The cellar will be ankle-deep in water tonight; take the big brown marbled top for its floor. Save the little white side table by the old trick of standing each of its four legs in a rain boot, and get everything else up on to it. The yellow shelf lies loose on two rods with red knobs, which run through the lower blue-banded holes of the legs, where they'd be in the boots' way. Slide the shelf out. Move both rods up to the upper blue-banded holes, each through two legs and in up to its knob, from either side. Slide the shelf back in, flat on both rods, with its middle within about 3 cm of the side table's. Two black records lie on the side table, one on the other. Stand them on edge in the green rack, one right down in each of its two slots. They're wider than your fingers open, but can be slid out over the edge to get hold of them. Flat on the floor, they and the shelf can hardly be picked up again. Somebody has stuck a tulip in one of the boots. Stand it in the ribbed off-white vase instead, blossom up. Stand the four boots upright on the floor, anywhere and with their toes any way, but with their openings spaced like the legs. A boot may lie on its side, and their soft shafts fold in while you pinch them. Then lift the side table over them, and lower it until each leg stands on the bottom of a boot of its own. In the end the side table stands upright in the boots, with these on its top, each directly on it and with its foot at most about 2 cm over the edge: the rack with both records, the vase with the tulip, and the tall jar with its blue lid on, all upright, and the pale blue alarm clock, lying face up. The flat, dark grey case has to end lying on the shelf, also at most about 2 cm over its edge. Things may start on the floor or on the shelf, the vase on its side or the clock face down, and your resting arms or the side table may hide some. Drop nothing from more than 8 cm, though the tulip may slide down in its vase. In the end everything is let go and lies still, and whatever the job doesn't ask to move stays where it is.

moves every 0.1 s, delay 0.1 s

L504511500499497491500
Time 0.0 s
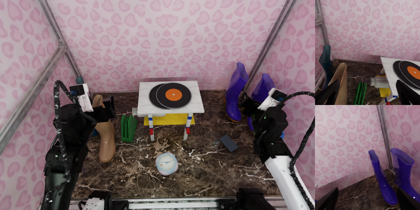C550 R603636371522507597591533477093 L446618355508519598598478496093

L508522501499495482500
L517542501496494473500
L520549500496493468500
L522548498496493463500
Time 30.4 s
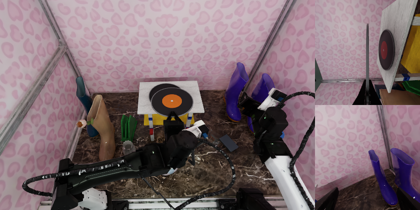C550 R603636371521507597591533477093 L513627346501511599505599489003

L455484497488500486498
L449492511483499481497
L444500522478499477498
L437507525474496474498
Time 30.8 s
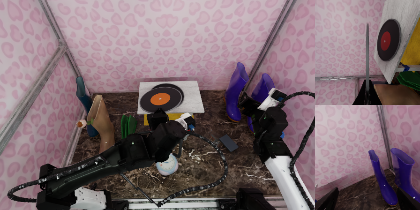C550 R603636371521507597591533477093 L499623348501524597519595477003

L436509520472494472498
L439505503472492470497
L440502489473490469498
L448501482475488468498
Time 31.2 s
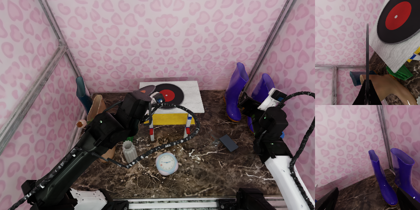C550 R603636371521507597591533477093 L475624358497548588547578459003

L454503482477486468498
L468514495479484468497
L480525510481482469497
L495540526481481470497
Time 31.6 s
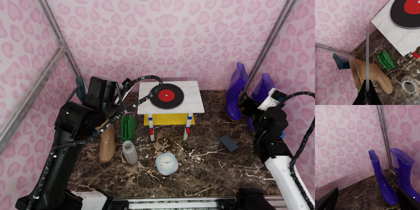C550 R603636371521507597591533477093 L457625357498566575577549459003

L503546536482480470498
L507548540484480472497
L506548540485480473497
L504539535489483479497
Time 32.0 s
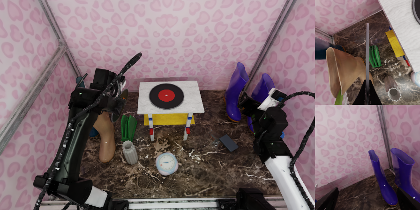C550 R603636371521507597591533477093 L455642368502583556594518471003

L502529529493487485497
L503512518498493491497
L504500510502497495498
L503494505504500497497
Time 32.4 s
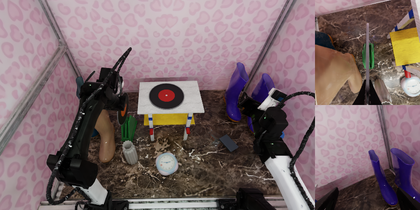C550 R603636371521507597591533477093 L454654375505589546599502484003

L502492504505501498497
L502492504505501499498
L501492503504501500497
L501493502504501500498
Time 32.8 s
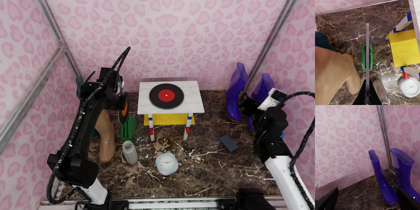C550 R603636371521507597591533477093 L455654376507588547599500485003

L500494501503501500497
L500494500
L500495499
L500496498
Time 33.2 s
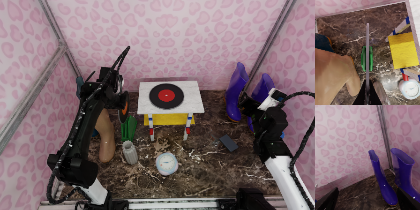C550 R603636371521507597591533477093 L455653377507587548599500485003

L500497498
hold
hold
hold
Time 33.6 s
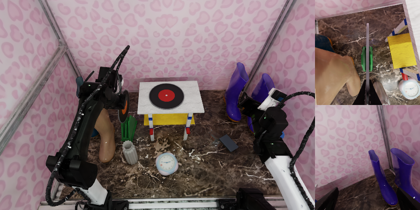C550 R603636371521507597591533477093 L455652377507587549599500485003

hold
L501507501501499500498
L502513502502497500497
L503518502502497499497
L502517503502498499497
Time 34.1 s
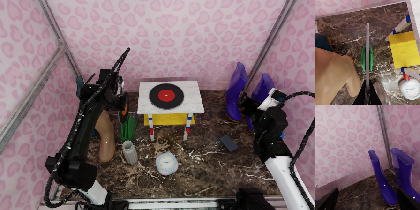C550 R603636371521507597591533477093 L455655376507587549599500485003

L502516505503498499497
L502515505503499500497
L502515506503499500497
L503514507504499499497
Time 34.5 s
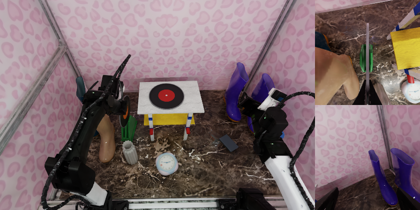C550 R603636371521507597591533477093 L455662376507587549599500485003

L503521508504499499497
L503527508505499499497
L502535507504499500497
L502539506503498500497
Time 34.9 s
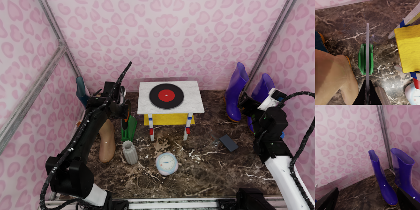C550 R603636371521507597591533477093 L455671376507587549599500485003

L502532506503498500497
L501524505503498501497
L501515506504498502497
L501511506504498503497
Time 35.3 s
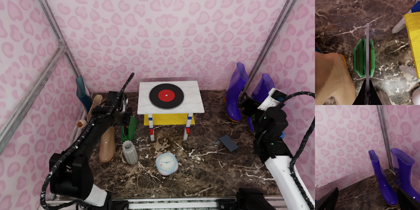C550 R603636371521507597591533477093 L455683375507587548599500485003

L501511503503498504497
L501513501501498504497
L500509500501498503497
L499505501
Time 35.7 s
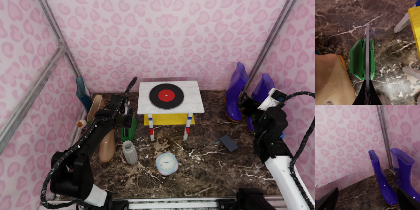C550 R603636371521507597591533477093 L456687375505587549599503484003

L499502502
L499501501
hold
L499502500
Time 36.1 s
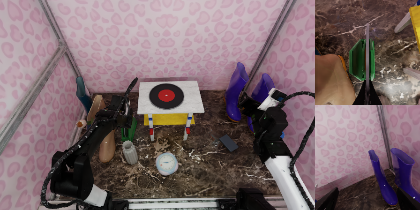C550 R603636371521507597591533477093 L456687376504587550599504485003

hold
hold
hold
hold
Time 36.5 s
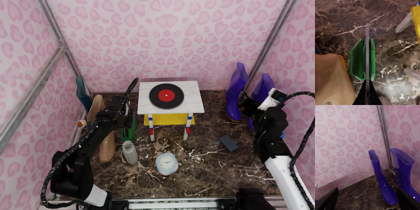C550 R603636371521507597591533477093 L456687376503587550599504486003

hold
L499501500499500500514
L500501500499500500512
L500500500499500500510
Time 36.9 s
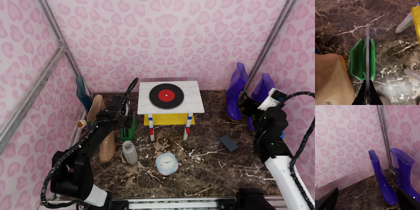C550 R603636371521507597591533477093 L456687376503586550599504487009

hold
hold
hold
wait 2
L499492489497501500500
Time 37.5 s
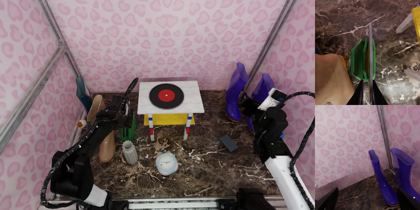C550 R603636371521507597591533477093 L456687376503586550599505487014

L498484479495501501500
L500471473497504500500
L502460470499507498500
L505447469503513496500
